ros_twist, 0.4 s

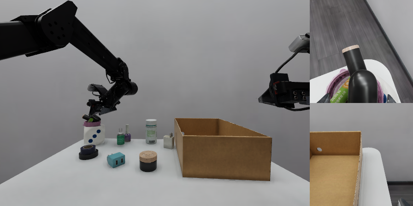R 242 -290 189, 97 1 -24, 0 -100 -4, 83. L 523 256 132, 31 73 -60, 92 -39 -1, 46. Camera -37 -12 194, 100 1 -3, 1 -100 -1

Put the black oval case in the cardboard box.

right_twist: {linear: {x: 0.000, y: 0.000, z: 0.000}, angular: {x: 0.00, y: 0.00, z: 0.00}}
right_gripper: {position: 0.083}
left_twist: {linear: {x: 0.013, y: 0.031, z: -0.024}, angular: {x: 0.01, y: -0.01, z: 0.00}}
left_gripper: {position: 0.042}
